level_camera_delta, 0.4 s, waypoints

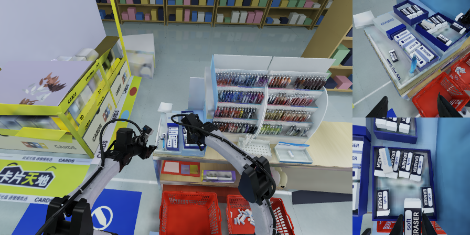R 108 738 528, 9 83 55, 99 -11 0, 20. L -130 708 466, 52 59 62, 77 0 -64, 57. Camera 892, 0 74 68, 100 0 0

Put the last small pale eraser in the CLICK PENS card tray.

R505519508498503496489 L454497466497484503502
